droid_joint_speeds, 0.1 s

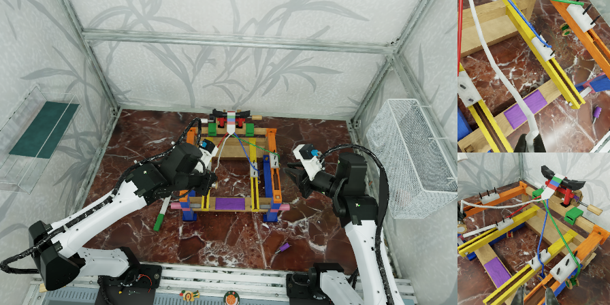R joints 3 52 55 -34 -43 -23, 265 -177 297, 59 72 -37, 77 -64 0, 16. L joints -44 71 70 -42 2 -19, 249 45 246, 47 -52 -71, -52 -82 26, 5. Camera -155 -23 967, 57 3 -82, 6 -100 0

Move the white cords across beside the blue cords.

[0.00, 0.00, 0.00, 0.00, 0.00, 0.00, 0.83, -0.30, 0.34, 0.20, 0.02, -0.25, -0.58, 0.98]
